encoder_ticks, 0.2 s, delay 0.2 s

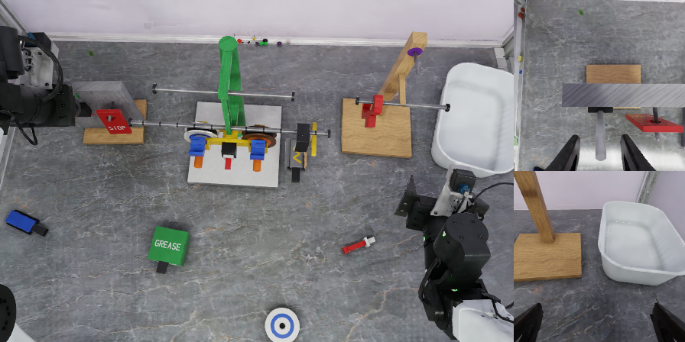R joints 3 86 20 44 15 1, 374 -328 98, 90 -21 -38, -19 -98 8, 92. L joints 7 113 104 -55 3 4, 479 361 172, 44 2 -90, 5 -100 1, 38. Camera 142 2 817, 33 1 -94, 3 -100 0
2083,3031,2271,2543,2220,2061,92,2131,3335,3235,1423,2085,2093,38

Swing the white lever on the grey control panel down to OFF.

2083,3031,2271,2543,2220,2061,92,2131,3337,3235,1423,2087,2097,4
